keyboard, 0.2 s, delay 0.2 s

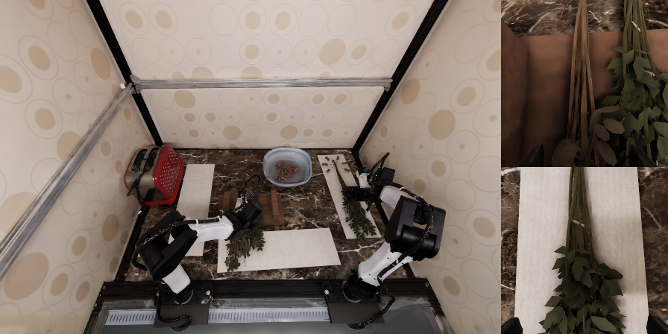R 497 824 522, -2 84 54, 100 1 3, 94. L -33 841 421, 2 76 65, 100 1 -4, 64. Camera 896, 0 77 64, 100 0 0

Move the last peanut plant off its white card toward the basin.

R> f12 L> d11 r31 s8 e2
